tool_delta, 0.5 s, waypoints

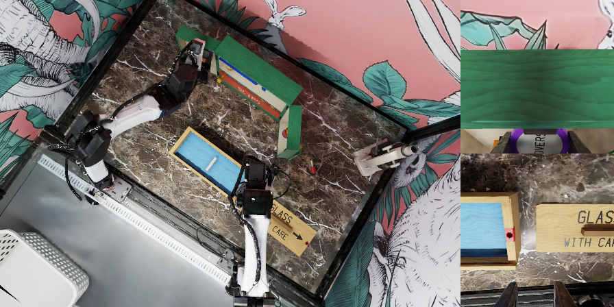R 70 1054 -5, 4 100 6, 80 0 -60, 29. L -89 1043 460, 36 37 86, 92 -1 -39, 45. Camera 1229, 0 99 12, 100 0 0

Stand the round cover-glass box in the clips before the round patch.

R500500500500500500501 L509500503498516501494
